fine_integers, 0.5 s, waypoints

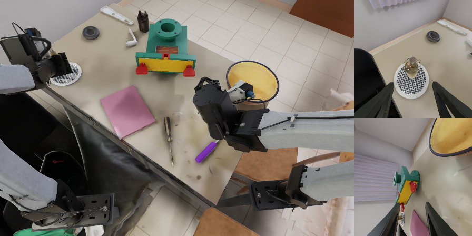R 312 -90 151, 94 -2 -34, -33 -34 -88, 51. L 485 426 96, 79 19 -58, 23 -97 0, 76. Camera -26 46 605, 46 -7 -89, -8 -100 4
31207,-8992,15126,-17527,12462,-12388,5059,48532,42569,9563,-26840,-3127,-13884,7563

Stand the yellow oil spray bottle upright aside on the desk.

31229,-8877,15267,-17465,12468,-12371,5044,50963,43388,7661,-26847,-3112,-13889,7572
